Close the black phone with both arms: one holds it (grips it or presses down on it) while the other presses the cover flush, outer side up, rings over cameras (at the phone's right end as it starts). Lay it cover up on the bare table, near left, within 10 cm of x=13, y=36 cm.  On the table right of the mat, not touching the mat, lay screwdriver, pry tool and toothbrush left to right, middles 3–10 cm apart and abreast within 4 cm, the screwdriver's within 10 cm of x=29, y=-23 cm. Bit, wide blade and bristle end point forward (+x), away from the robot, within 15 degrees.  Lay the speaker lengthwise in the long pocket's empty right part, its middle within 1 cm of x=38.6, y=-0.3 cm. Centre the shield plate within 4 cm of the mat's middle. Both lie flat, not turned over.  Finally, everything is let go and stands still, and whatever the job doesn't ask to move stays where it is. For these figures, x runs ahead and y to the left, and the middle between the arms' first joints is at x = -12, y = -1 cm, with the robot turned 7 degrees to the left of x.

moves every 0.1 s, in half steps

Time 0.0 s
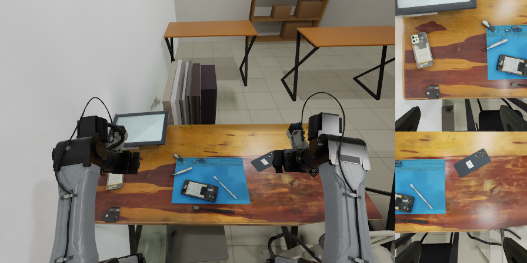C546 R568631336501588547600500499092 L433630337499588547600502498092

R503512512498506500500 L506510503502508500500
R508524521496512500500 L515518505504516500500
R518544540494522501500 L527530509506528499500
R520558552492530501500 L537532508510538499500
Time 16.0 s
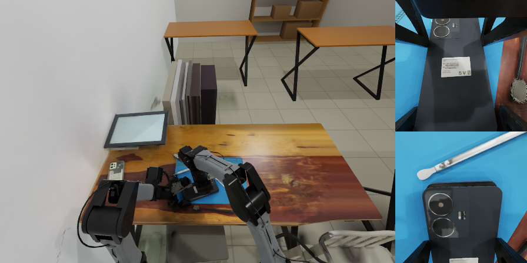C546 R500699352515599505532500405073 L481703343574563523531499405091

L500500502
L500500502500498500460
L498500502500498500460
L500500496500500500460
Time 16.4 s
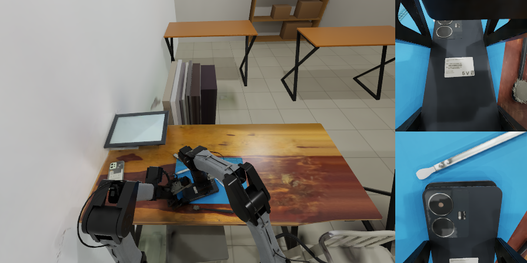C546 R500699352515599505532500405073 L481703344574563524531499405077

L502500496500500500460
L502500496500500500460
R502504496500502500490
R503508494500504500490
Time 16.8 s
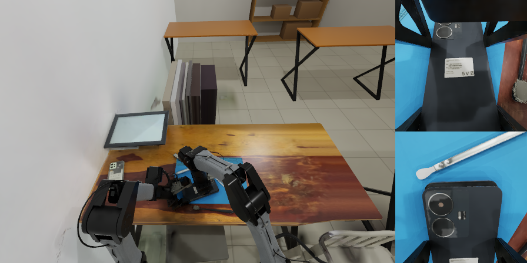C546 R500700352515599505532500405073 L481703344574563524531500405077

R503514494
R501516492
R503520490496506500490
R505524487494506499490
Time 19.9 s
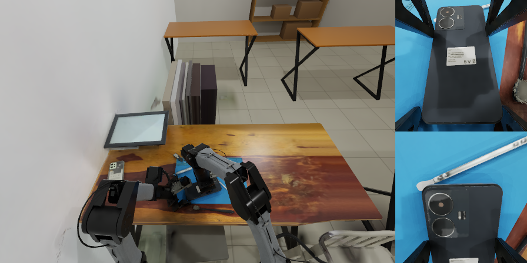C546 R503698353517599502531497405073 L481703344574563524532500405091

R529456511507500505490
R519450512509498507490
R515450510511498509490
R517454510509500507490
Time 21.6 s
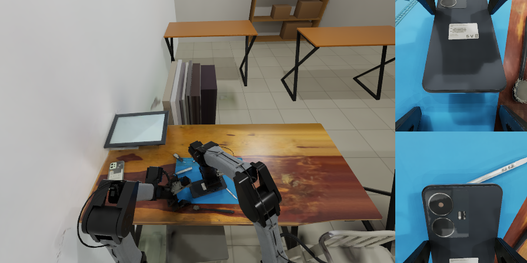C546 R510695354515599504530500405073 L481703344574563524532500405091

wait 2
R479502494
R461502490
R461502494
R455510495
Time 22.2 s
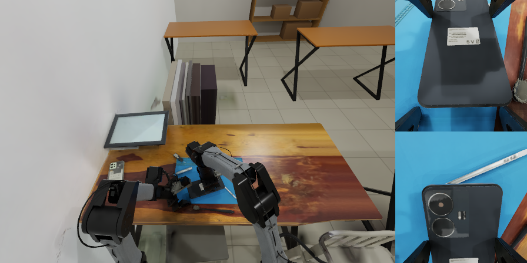C546 R506694353514599506532501405073 L481703344574563524532500405091

R461522494
R465532494498504496490
R471534495496504496490
R480540498496504496490
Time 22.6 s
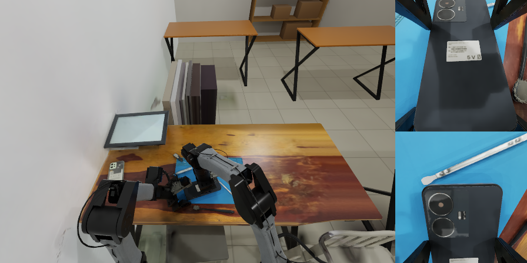C546 R503695352514599506532501405073 L481703344574563524532500405091

R486538501498504496490
R488540499498504496490
R490542499
R491546495495502494490
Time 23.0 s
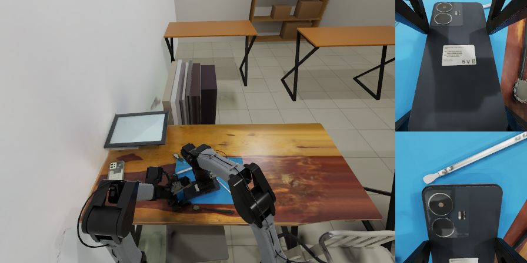C546 R502696353512599507531503405073 L481703344574563524532500405091

R495552492493502495490
R497550490493502493490
R499546486491502493490
R499542486491502493490
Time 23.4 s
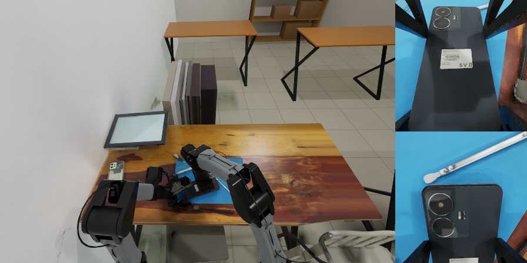C546 R501697353512599507531503405073 L481703344574563524532500405091

R499540486493502493490
R499540486493502493490
R499540486493502493490
R499532490493502495490
R502518496
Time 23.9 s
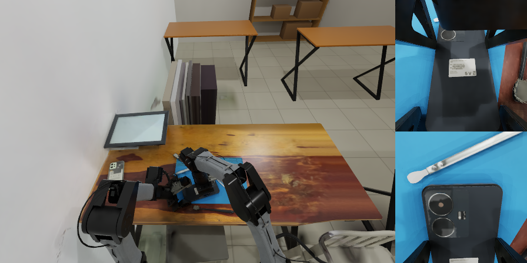C546 R501702351515599504531499405073 L481703344574563524532500405091

R502504500
hold
hold
R500502502 L500500500500500500460
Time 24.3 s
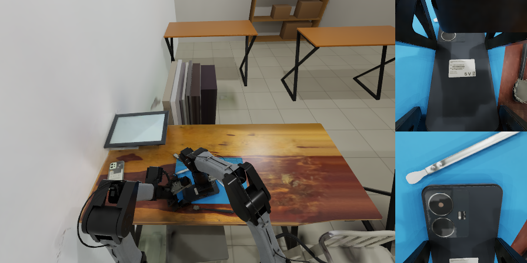C546 R501702351515599504530499405073 L481703344574563524531500405083

L500500500500500500460
L500500502500500500460
R500504502 L500500500500500500460
R502512498 L500500500500500500460
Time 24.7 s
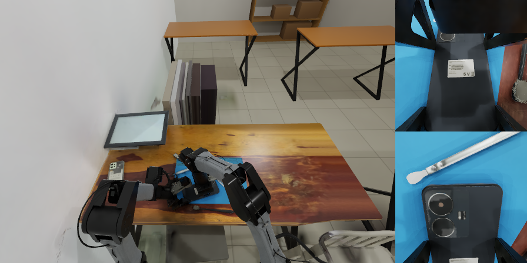C546 R501702352515599504530499405073 L481703344574563524531500405077

R504520496496500498490
R504522496
R505528491494500497490
R507534487491500495490
R507536487491500495490
R508542483489500495490
R510548481487500493490
R512550479487500493490
R514556476485500492490
R515564472483500492490
R515564470483500492490
R517570466479500490490
R500500500500500500490
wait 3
R500504500500500500520
R500502500500500500520
R500502498500500500517
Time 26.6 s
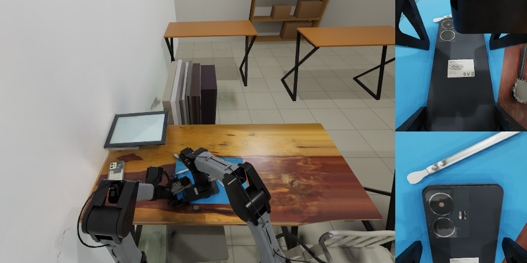C546 R501702352515599504530500405091 L481703344574563524531500405077

R502504498
hold
hold
R493474509502500502500
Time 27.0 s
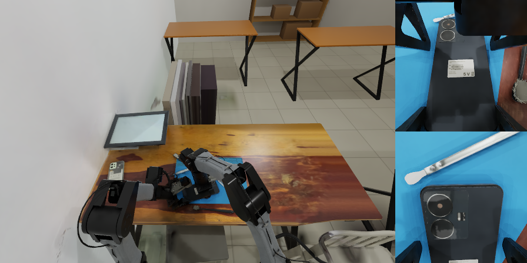C546 R501702351515599504530499405092 L481703344574563524531500405077

R486448518507500505500
R484426522509500505500
R486412518509500507500
R509408507507496505500
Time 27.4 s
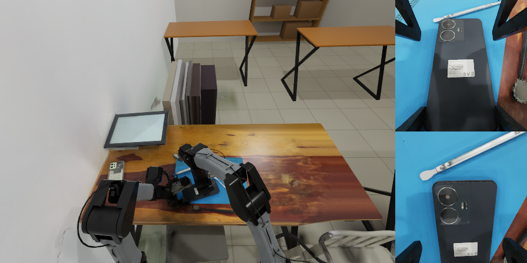C546 R501696352516599503530498405092 L481703344574563524531500405077

R526402499507490505500
R523412504509492505500
R540424502509484507500
R562442496507480505500
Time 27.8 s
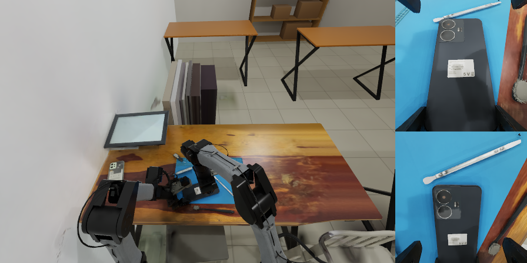C546 R505689350516599503534497406092 L481703344574563524531500405077

R571452491504478504500
R573460490504474504500 L501480510504500500490
R575470486504470504500 L502458522508500499490
R571474485504472502500 L503446530510500499490
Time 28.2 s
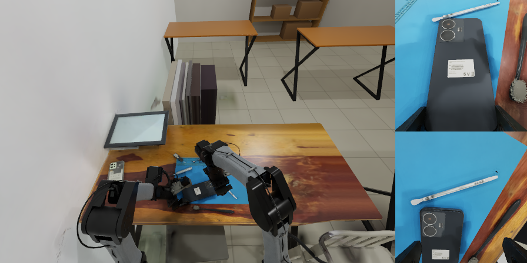C546 R518688347515599502542496409092 L481702343574564522531497405077

R573472486504470502500 L503428532514500499490
R575470488506466503500 L503414532516500498490
R567470491506470503500 L506410536520500496490
R569470491506468503500 L494408535521498494490
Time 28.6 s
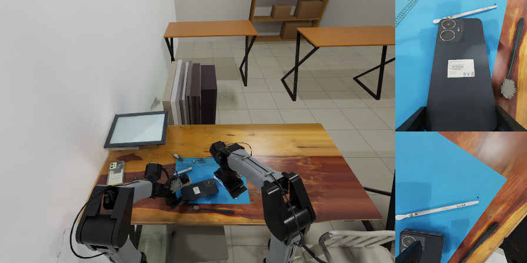C546 R529687344514599503552495415092 L480698342571567521532495406077

R573472488506468503500 L481412526519496492490
R563474487506470503500 L480420522517496492490
R559474490506470503500 L460434524519492492490
R555476490506470503500 L442446518519490494490
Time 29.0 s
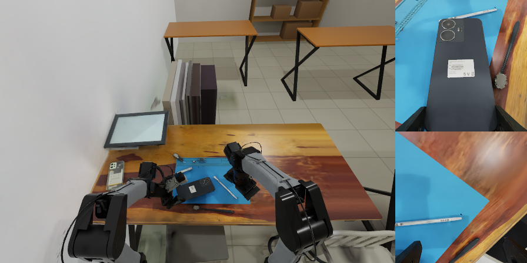C546 R540687341513599505561496421092 L474693341569568524538494408077

R547478491506472503500 L441452516519490492490
R540476494506476503500 L441458508519492492490
R530478497506480503500 L437466496515492492490
R522478498506484503500 L447470493515492492490
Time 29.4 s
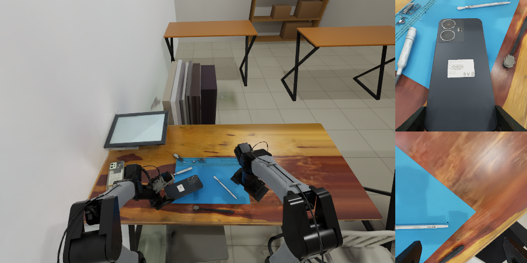C546 R547687340513599505568495427092 L462693340566568531547494412077

R510480501506488503500 L444468500519492492490
R502478504508490503500 L438466500519490492490
R500478504508494503500 L446464504519492492490
R500478504508496503500 L444464504519492494490
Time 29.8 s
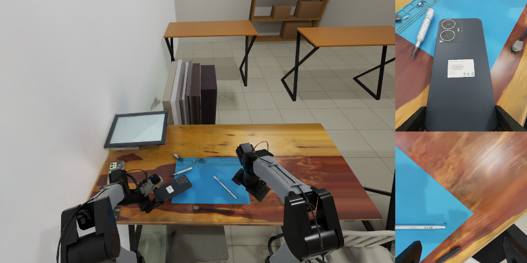C546 R548687339513599505570495429092 L451693338563568536554494416077

R500478502509496505500 L438464504519492494490
R500482502506496503500 L443462512522492496490
R500492502 L436462519524492498490
L428462520522490496490
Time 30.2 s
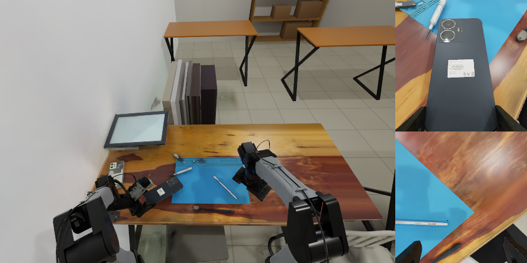C546 R548684340511599509571498430092 L440693335560568541562493422077

L432462523522492498490
L428462526524490500490
L422462522524488500490
L428464522522490500490
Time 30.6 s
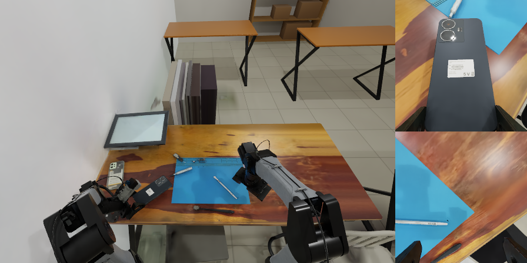C546 R548684340511599509572499430092 L429693334557568547568493427077

L426474522522490500490
L422482522520488502490
L440480522520492500490
L452492521518494502490
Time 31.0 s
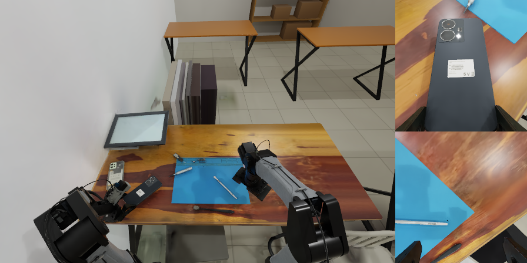C546 R548684340511599509572499430092 L419694333554567551573494432077

L462504522518496502490
L464506522518496500490
L476508521516496500490
L484506522516498500490
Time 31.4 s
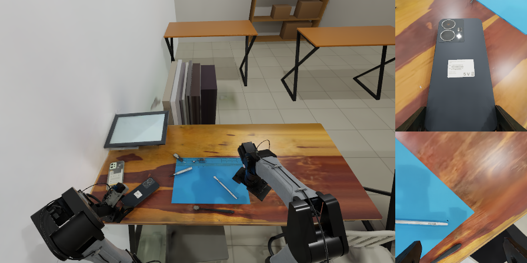C546 R548684340511599509572499430092 L415699334552567553574496433077

L490504519516498498490
L497506512512498495490
L499504510512498495490
L497502512512498495490
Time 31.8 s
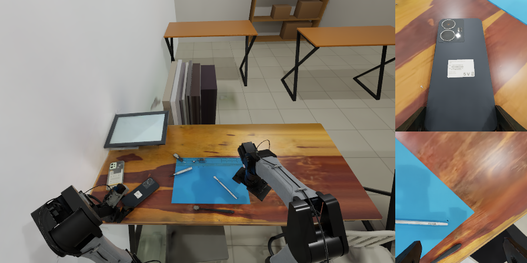C546 R548684340511599509572499430092 L415702334552566554574497433077

L497502510512498497490
L497506508510498497490
L496508504508498497490
L496506502
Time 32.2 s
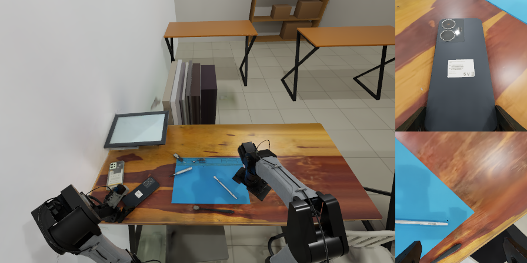C546 R548684340511599509572499430092 L415703335553564556574499433077

L496504502
L496502502
L496500502
L496500502
L494500503
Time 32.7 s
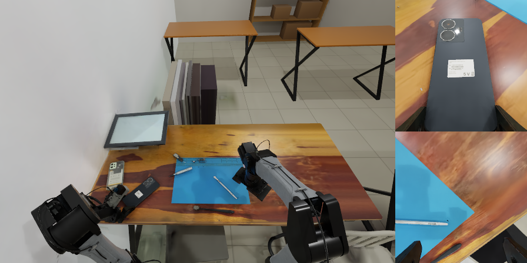C546 R548684340511599509572499430092 L415704336553563557574499433077

L496500500
hold
hold
hold
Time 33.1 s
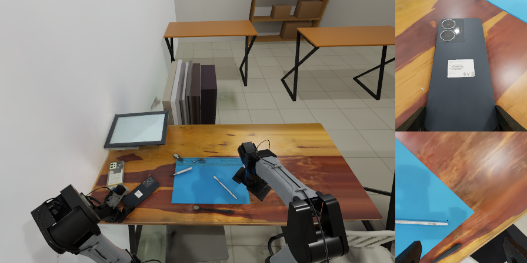C546 R548684340511599509572499430092 L415704336552563558574500433077

hold
hold
hold
R494500503500494500460
R487502507498486500460
